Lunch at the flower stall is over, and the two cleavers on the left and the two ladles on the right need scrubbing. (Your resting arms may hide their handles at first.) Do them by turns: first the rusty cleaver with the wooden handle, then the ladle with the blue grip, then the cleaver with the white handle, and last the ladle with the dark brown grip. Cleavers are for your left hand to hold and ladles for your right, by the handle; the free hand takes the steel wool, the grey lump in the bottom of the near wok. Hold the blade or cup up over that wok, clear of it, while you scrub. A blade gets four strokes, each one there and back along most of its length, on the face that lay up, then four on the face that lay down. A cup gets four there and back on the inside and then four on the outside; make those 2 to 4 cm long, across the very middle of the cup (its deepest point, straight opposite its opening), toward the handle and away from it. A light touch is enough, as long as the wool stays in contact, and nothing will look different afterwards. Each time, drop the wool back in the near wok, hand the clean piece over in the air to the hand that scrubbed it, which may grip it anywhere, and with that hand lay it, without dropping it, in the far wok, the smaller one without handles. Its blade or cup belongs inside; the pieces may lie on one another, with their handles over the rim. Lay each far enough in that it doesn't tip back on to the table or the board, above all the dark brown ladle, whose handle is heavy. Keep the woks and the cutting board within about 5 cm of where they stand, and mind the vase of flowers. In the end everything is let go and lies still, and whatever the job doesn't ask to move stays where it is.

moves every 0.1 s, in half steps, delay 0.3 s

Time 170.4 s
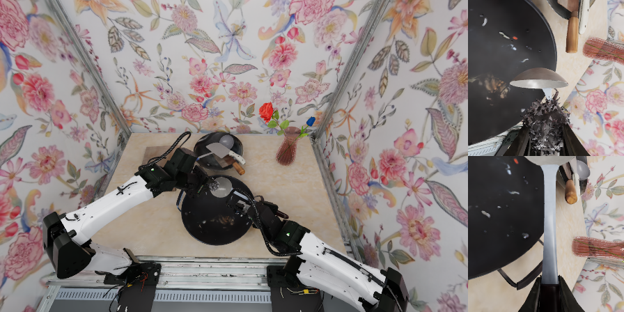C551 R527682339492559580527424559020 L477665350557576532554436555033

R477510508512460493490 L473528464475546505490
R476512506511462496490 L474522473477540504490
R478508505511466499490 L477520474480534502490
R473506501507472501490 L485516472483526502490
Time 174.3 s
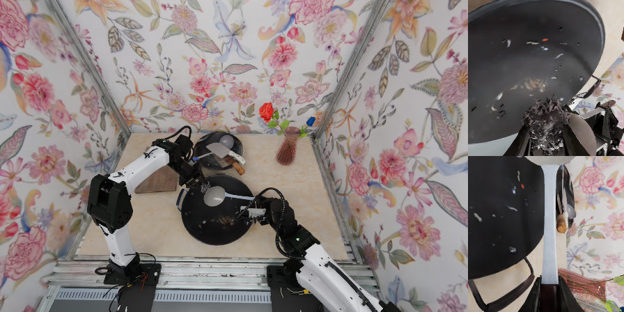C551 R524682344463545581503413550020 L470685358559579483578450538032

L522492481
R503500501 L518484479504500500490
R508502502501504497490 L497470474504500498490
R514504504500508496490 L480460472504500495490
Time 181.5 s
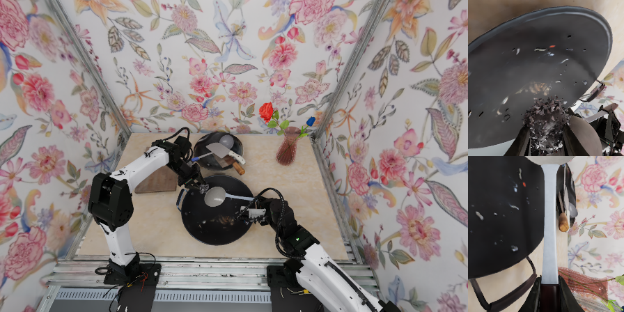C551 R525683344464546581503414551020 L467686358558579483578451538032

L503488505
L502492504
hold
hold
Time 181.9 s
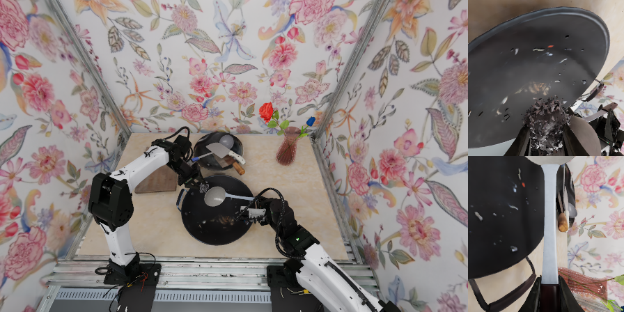C551 R525683344464546581503414550020 L467685359558579483578450538032

hold
hold
R508496507498502505490 L502512495503500505490
R519492514495508512490 L502522487505498513490
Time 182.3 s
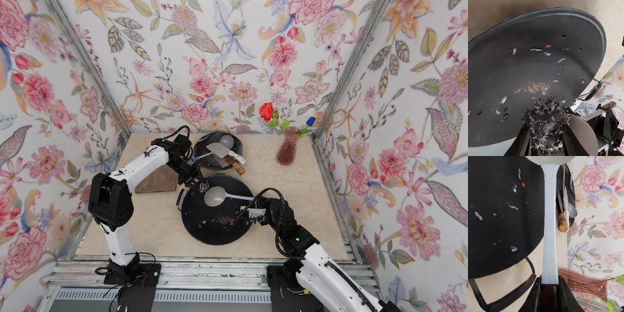C551 R525683344464546581503414550020 L467685359559579483578450537032

R529488527491516516490 L508538477511498524490
R530484534488520523490 L512550468514496533490
R524480544485522527490 L522548465520494539490
R518476549484524529490 L525540470526492543490
R508472555485526531490 L530540476528490546490
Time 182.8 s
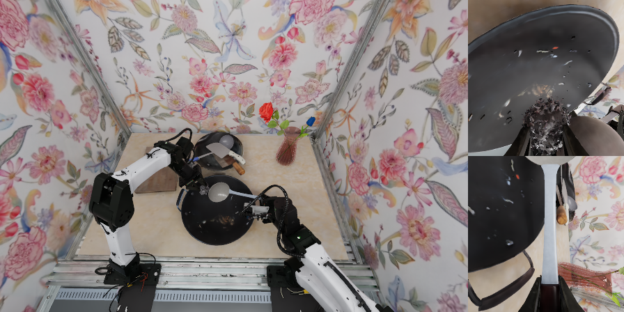C551 R530683347469548582513416553020 L469691355551584482583457536032

R502472558483530532490 L532544480530488550490
R495470562483532532490 L532548484528488551490
R495472562483534532490 L533558486524488551490
R493474561483536532490 L529560498522486547490
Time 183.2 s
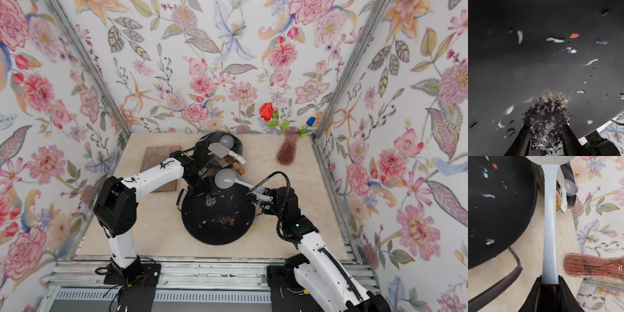C551 R533682354473552581528424558020 L475697349535593487591470530031

R492474559482536530490 L522554499519486542490
R486480558481536529490 L504538507516488530490
R481486552479536528490 L492528511513488520490
R475494546476534527490 L483516514511490512490
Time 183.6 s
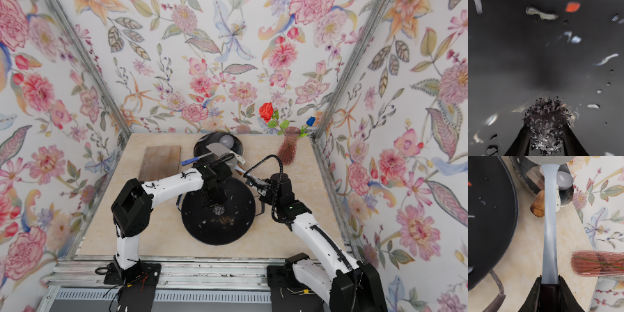C551 R531680363477557579548436560020 L484706343514599495596488527031

R476498543475536525490 L484510513509492509490
R475498541475536525490 L486508508507492508533
R473502538475534525490 L485508506507494508533
R471504534476534522490 L485498506507494508527
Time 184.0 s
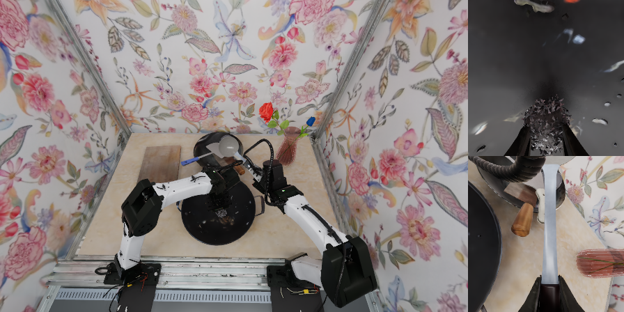C551 R526676374480561577568452556020 L485710343506600499596494529031

R469506531476534522490 L485490506507494508500
R467508527475534521490 L486468503504496507500
R469510526475534521490 L489444501505496504500
R470512524477534520490 L489432506516502505500
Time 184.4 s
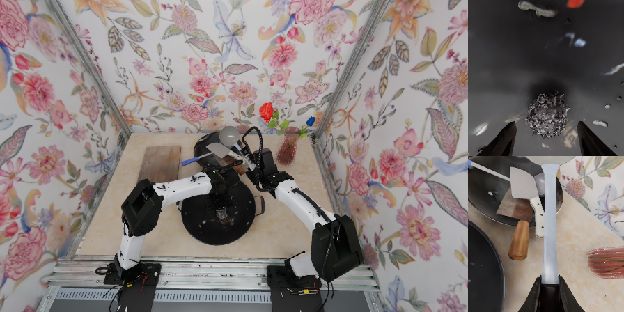C551 R521675381482565574580466550020 L485710343506600500595495530063

R470514521477532520490 L484430509527508508500
R468516517476532518490 L480432513538514511500
R468516517476532518490 L483430519547520511500
R467516514477532517490 L481438524554524511500
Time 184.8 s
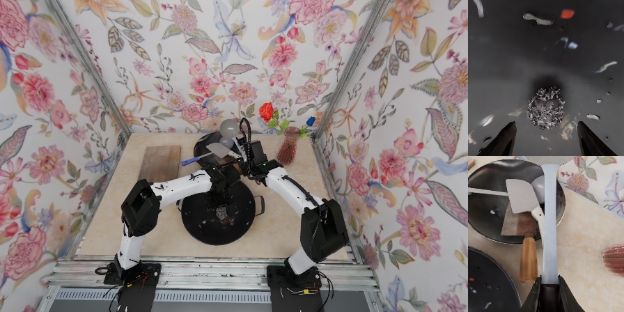C551 R514675387483570570590481540020 L485705344504600502595496530063

R469518510477532517490 L477448529555524513500
R473520508479530516490 L480454538559526511495
R473520508479530516490 L485454547560526510495
R474522507479530516490 L489452550561526507494
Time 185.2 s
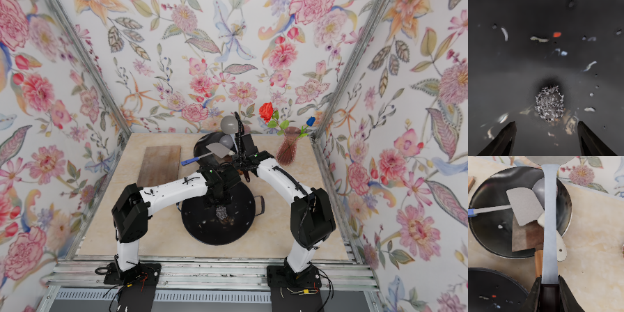C551 R507675391483574565596496529020 L483698345500598519598496520063

R472522507479528516490 L492448552563526506500
R470522503479528516490 L495446553563526506494
R470522500479526516490 L497446552565526505500
R470524499479526516490 L499444553565526505494
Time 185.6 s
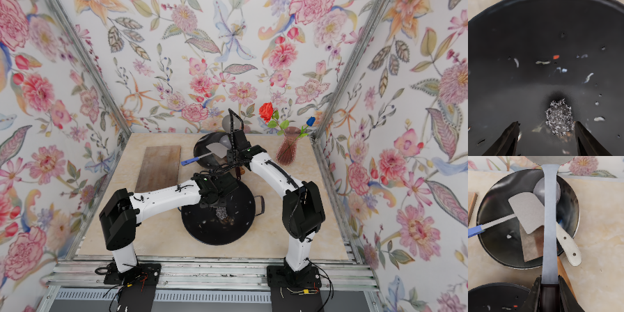C551 R501676394483576562598510515020 L479696349498591541600499506057

R471524498479524516490 L501442552566526504500
R471526498481524515490 L506436552566526504495
R473526497481522515490 L506432549566526504500
R474526494481522515490 L508428548566526504500
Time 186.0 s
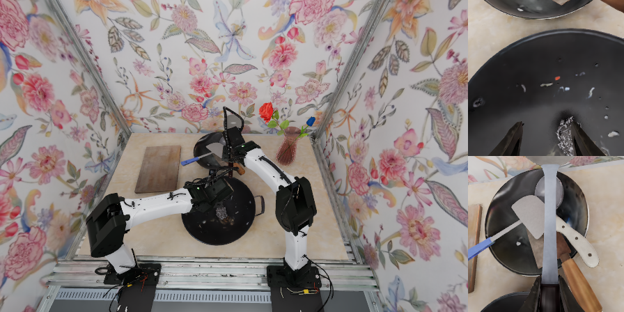C551 R495677397481578559597523500020 L477694355502577563599506490048

R474526494483520514490 L509424545566526504500
R477526495483518511490 L510420543566524504500
R478526494484516509490 L511418537562520505500
R484522493485512506490 L509420534553514501500
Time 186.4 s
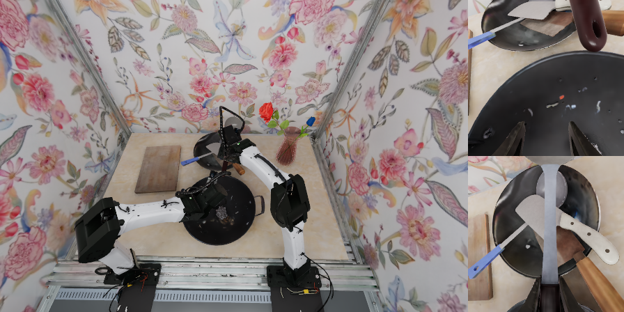C551 R491679398479580557593533488020 L476692359509561579596517477046

R488522491487510505490 L506420531550512500500
R490522490489508504490 L501424527550512500500
R490522490489508501490 L496430523546510500500
R488524491489506501490 L497432520546510500500
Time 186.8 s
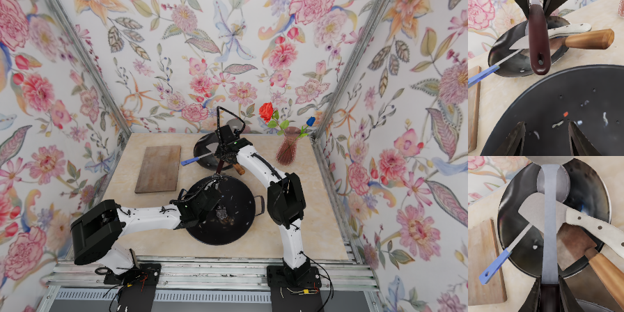C551 R488680399477580555590539480020 L477689362515546587591527470046

R486524492489506501490 L500434521547512499500
R491522491490504499490 L499444514539508497500
R494516494493502495490 L501456511527504494500
R496516493494500494490 L505460504518502492500
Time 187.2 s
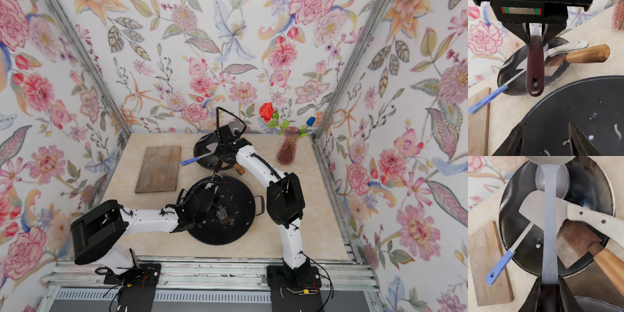C551 R487681398476581554586543474020 L477684365521530593587538468046

R498516492493498492490 L502466504513502491500
R500518491493498492490 L501472502510500490500
R501516493493498492490 L498476501509500491500
R503512494496500493490 L498480501507500492500
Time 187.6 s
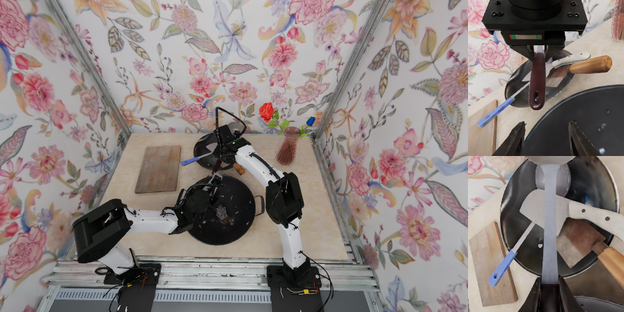C551 R486681398475581554585544473020 L477682366523523595585542469046

R505506497 L497486499506500494500
R504500500 L497490499
R504498503 L498492501
R504498503 L498494501
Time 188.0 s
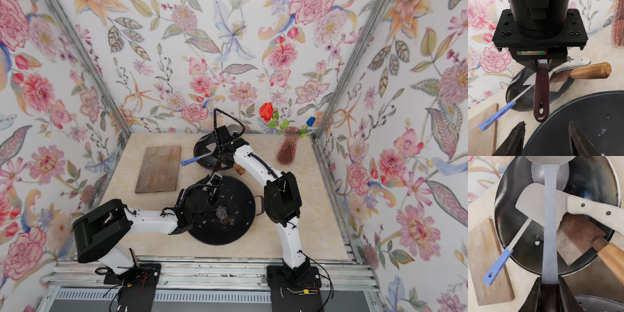C551 R485683397477583550587541472020 L477680366524519595586541470046

R502498504 L498496501
hold
hold
hold
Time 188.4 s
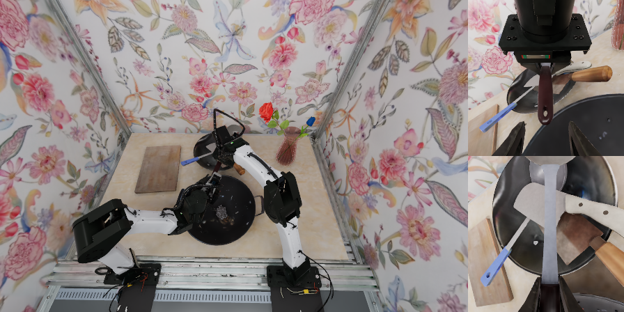C551 R486683397478583551587540472020 L477679366524518596587540471046

hold
L504502520499498498500
L509508541
L514512559
L525514566
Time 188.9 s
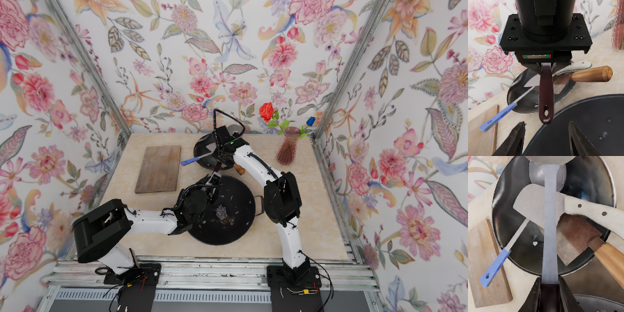C551 R486683397478583551587540472020 L477679366524518596587540471046

L527514554
L526508543
L522506527
L518504515
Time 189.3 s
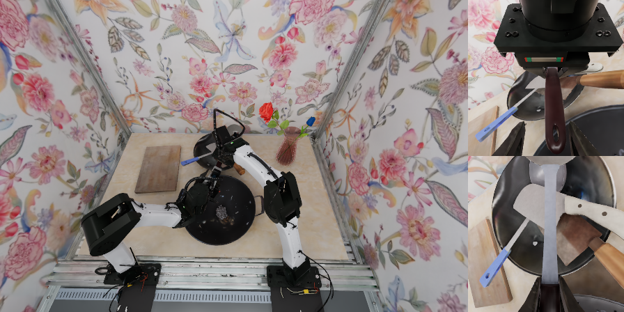C551 R486683397478583551587540472020 L477681375521518596588540473046

L514504508
L513504507
L513504507
L511506508
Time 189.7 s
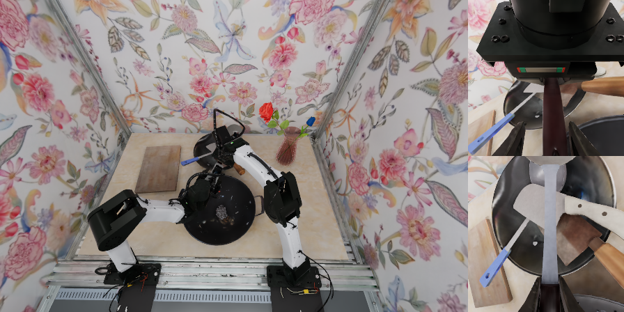C551 R486683397478583551587540472020 L478681378522518596588539472046

L510504506501500502460
L506504503501500502460
L501500502502498499478
L501500502500498500480
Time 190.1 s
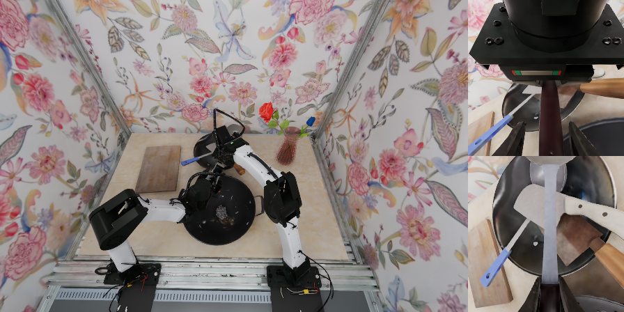C551 R486683397478583551587541472020 L479681379523518596587539472034

L500500500501498502480
L500500500501498502480
R501502497498500501526
R501502497498500501526
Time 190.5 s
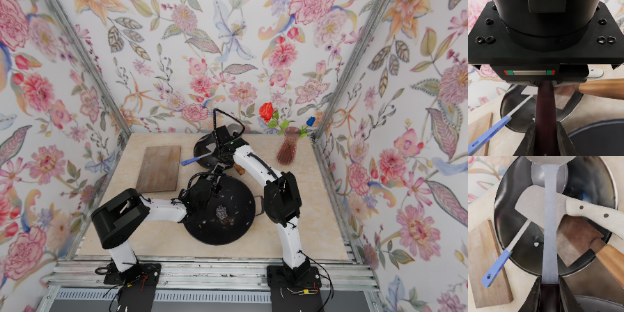C551 R486682398478583552587541472020 L480682379523518596588539472021

R503504496498500501522
R501504497 L500496500
R500504496 L500492500
R501504497 L500492500
R501504497 L500492500
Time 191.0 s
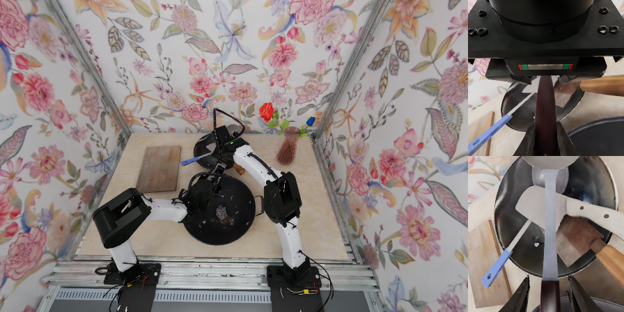C551 R486682398478582552587541473045 L480683379522518596587541472021

R503494489 L500492500
R506486485 L502492499
R512470475 L484486504505506493490
R516456466 L465482510507510487490
R527446453499496498500 L443472518508518482490
R535440447503490496500 L427462522509524479490
R543450437502484492500 L432450526508532477490
R548460437504478486500 L446446525505538477490
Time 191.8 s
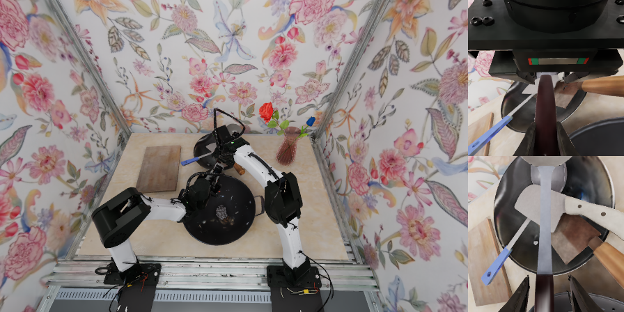C551 R487681396478583551587540472045 L477683381524518596587539471021

R554472436505474481506 L454458525500546479490
R556478435506470478506 L460474522494550481490
R556482432508468477508 L461490521488554482490
R558480436512466475505 L466498521483556482490
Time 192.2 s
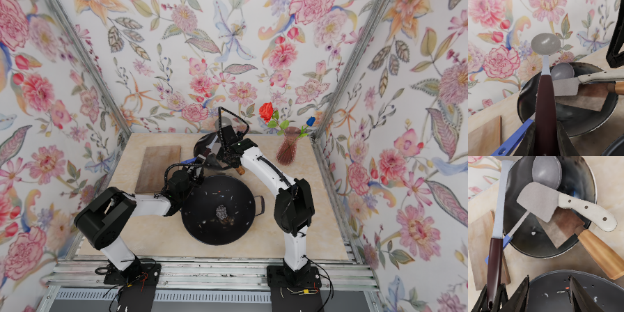C551 R492674388477583551590538479046 L462678388531513594588532466021

R560482435512464475507 L471498523483558482490
R559484438513464474505 L471510523481560483490
R557486441513464474507 L470534521478560485490
R555490442515464473500 L468546517475558484490
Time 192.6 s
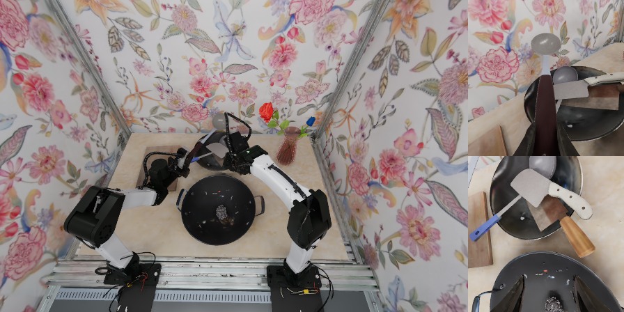C551 R501672376478584550596528496057 L448674397550512586583523448021

R554492445515464473500 L470550516475556484490
R552494449513466474500 L473548513476554486490
R537492468510476481500 L488536500483544489490
R531494474509480484500 L492540493484536491490
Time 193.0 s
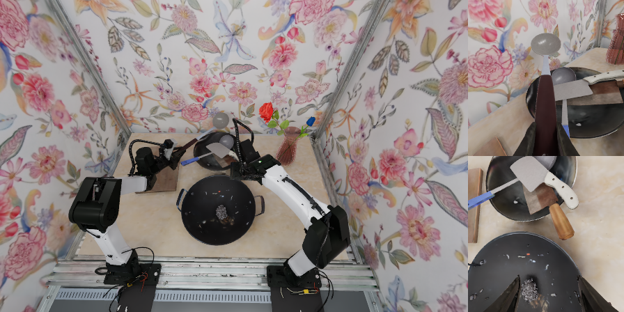C551 R508671367478584550598518512064 L439677405566514574573515433021

R529500475507484484500 L496544489486532492490
R531504474505486484500 L491548496487528493490
R530498479507488487500 L486546499487522493490
R525496484505492488500 L488540495488518495490
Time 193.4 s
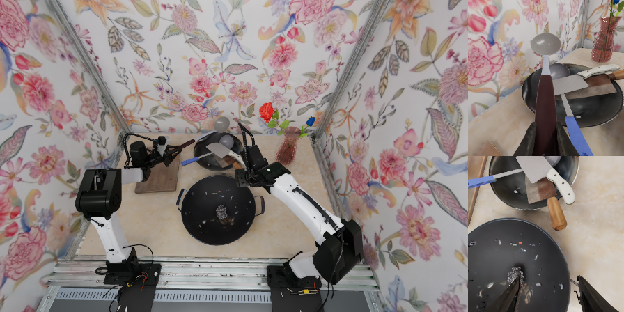C551 R512670361478583552596510525064 L435681409577514562561507421021

R525502484503494489500 L493534492491516496490
R523500487502494492500 L497532490491516496490
R523502487502496492500 L497534490491514496490
R523502487502496492500 L495536491489512497490
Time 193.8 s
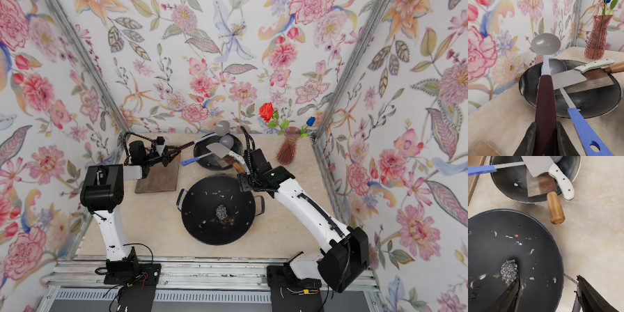C551 R514670358478582553595505531064 L432686411582514555556504417021

R519502485502496492500 L493536492489512497490
R518502488501496493500 L493532492489510497490
R518500490501498493500 L497528490491510496490
R516500491 L498524488491508496490
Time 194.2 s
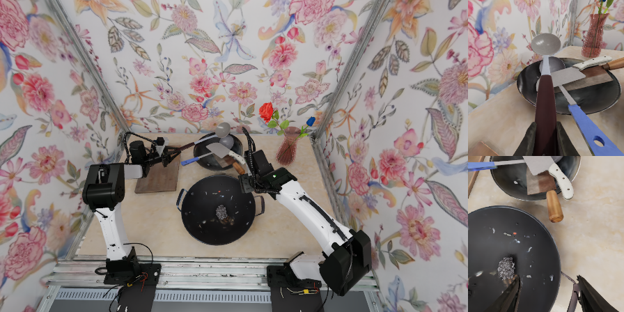C551 R515670357478582553594503533064 L432688412584514553553503415021

R516500491 L499520487492508498490
R515500494 L499518487492508498490
R515500494 L499518487492508498490
R513500495 L499516487491508496490
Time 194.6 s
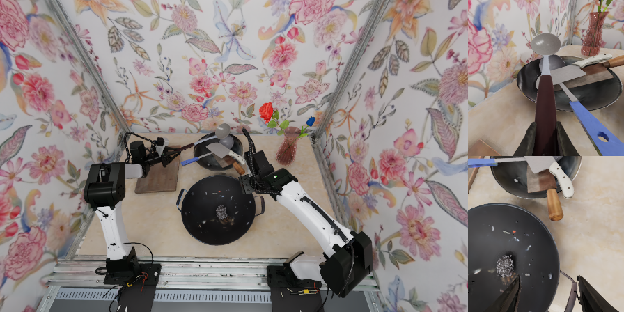C551 R516670357479582553594502535064 L431689413584514552552503415021

R509502495 L499516489494506497490
R505502497 L500514491494504497490
R502504499 L500508496
L501502497
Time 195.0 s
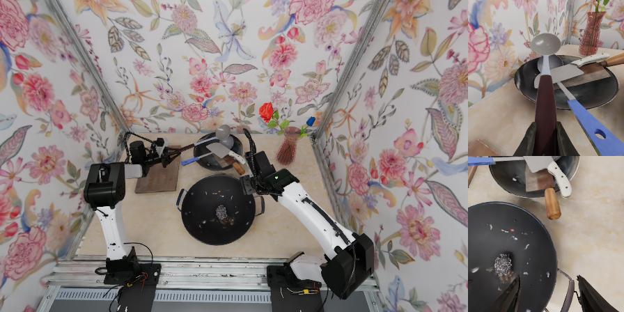C551 R517670356480582553594501535064 L431690412585515550551501414021

hold
hold
hold
hold
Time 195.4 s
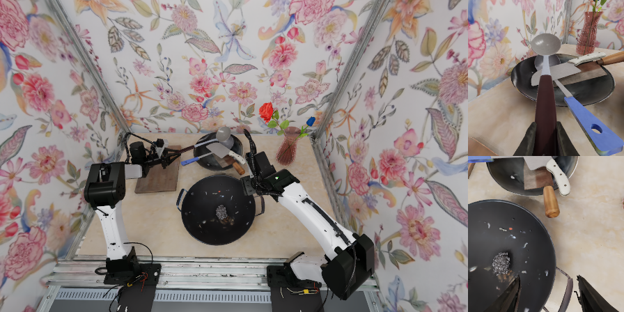C551 R518670356481583553594500535064 L431691411586515548549499413021

L503518501499500503490
L505534502
L505546502
L505548502
L505536502
L505522502509500504490
L505512502509498504490
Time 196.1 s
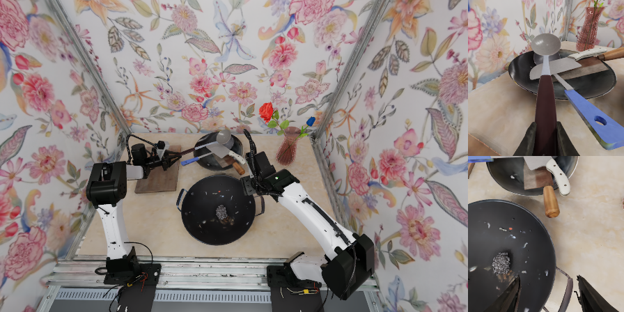C551 R518670356481583553594500535064 L431697411586516548549496413021

L505506502509498504490
L505504502506498503490
L506506499506500503490
L506508499504500503520
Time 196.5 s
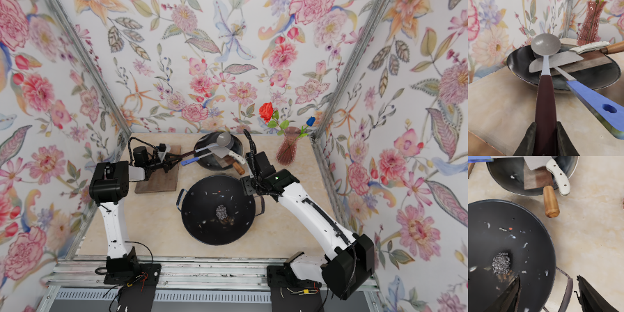C551 R518670356481583553594500535064 L431701411586516548549496413021

L506506499504498503520
L506504499504498503517
L505508497
L501510497
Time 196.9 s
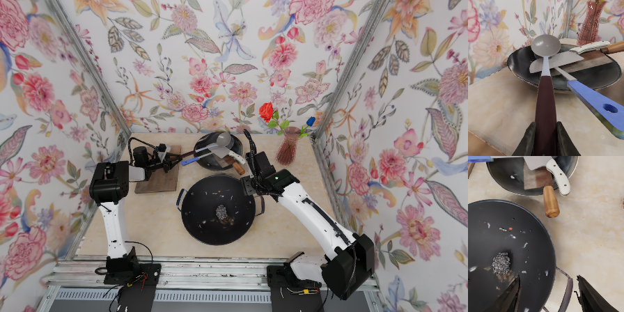C551 R518670356481583553594500535064 L431701411586516548549497413031

L501510497
L492504493
L483500489
L465496478
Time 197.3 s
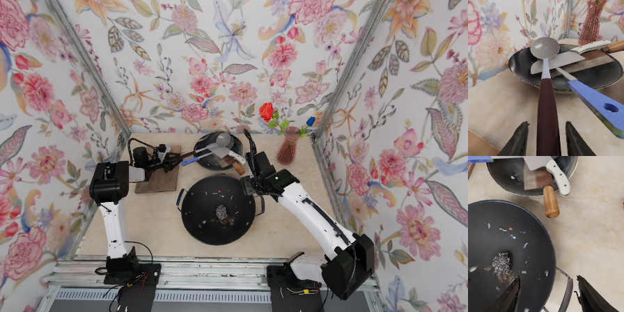C551 R518670356481583553594500535064 L431701411586516549550499413040

L450486471
L438462466
L439432463
L458408469506506499524
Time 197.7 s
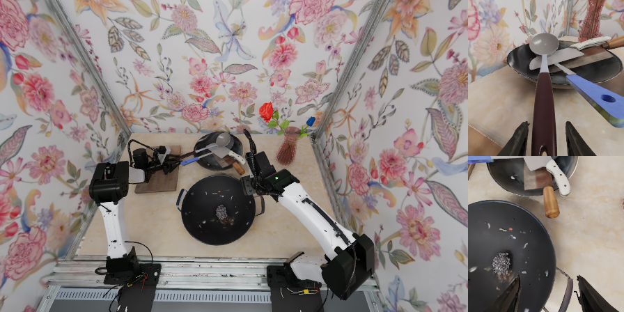C551 R518670356481583553594500535064 L429703409585517549550499414040

L473406472506508499524
L487436477501508497513
L495462482498506496500
L496474489496506497500
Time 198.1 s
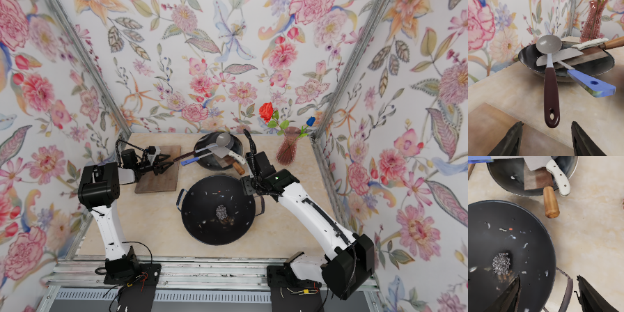C551 R518670356481583553594500535064 L420697406584517551552500415057

L496472493
L494470494
L495464498
L495464498
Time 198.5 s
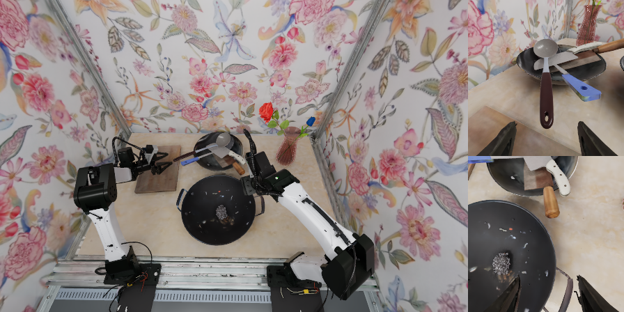C551 R518670356481583553594500535064 L419695404585518549550498414063

L496472500
L500486500
hold
L500506500
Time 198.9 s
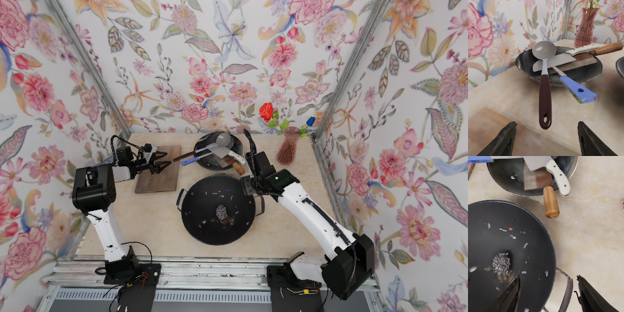C551 R518670356481583553594500535064 L419692403586517549549499413063

L500504500
L500504500
L500504500
L500504500
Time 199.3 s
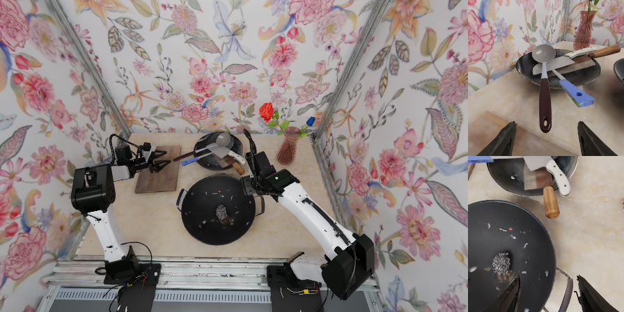C551 R518670356481583553594500535064 L418690403586516548549499413063

L500504500
L500504500
L500504500
L500504500
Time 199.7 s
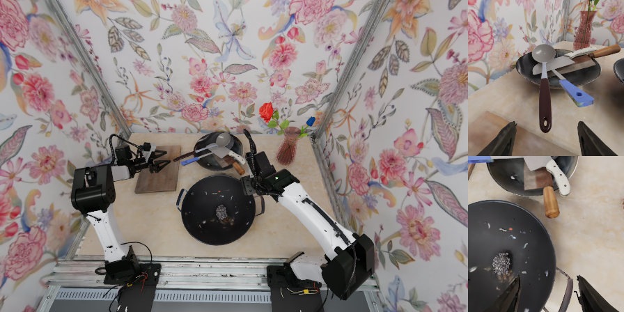C551 R518670356481583553594500535064 L418690403586516548549499413063

hold
hold
hold
hold
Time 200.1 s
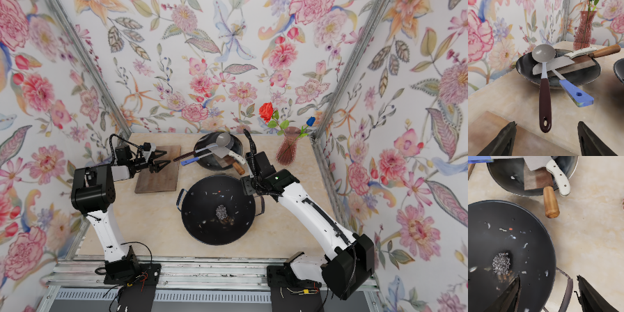C551 R518670356481583553594500535064 L418690403586516548549499413063

hold
hold
hold
hold
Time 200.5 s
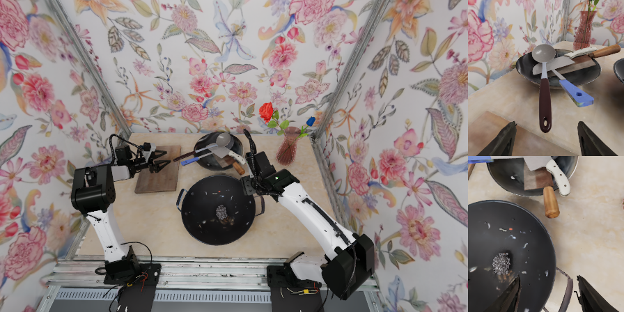C551 R518670356481583553594500535064 L418690403586516548549499413063

done
